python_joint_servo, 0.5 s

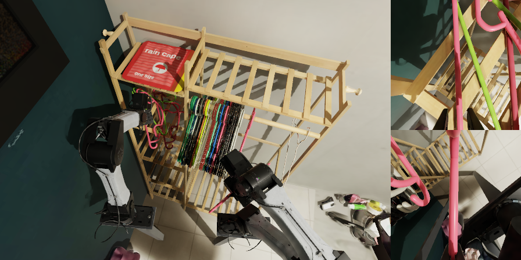R joints 38 46 51 -87 5 86, 95 -173 165, 16 2 -99, -74 -66 -13, 5. L joints 0 108 63 -13 -11 -19, 444 258 46, 52 19 -84, 36 -93 1, 23. Camera -121 -35 921, 51 3 -86, 8 -100 1
right.servo_j([0.660, 0.805, 0.896, -1.521, 0.086, 1.499])
right.gripper.move(0.005)
left.servo_j([-0.005, 1.892, 1.092, -0.220, -0.189, -0.331])
left.gripper.move(0.023)

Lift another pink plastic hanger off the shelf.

right.servo_j([0.575, 0.722, 0.843, -1.383, 0.400, 1.104])
right.gripper.move(0.000)
left.servo_j([0.003, 2.000, 1.092, 0.090, -0.242, -0.324])
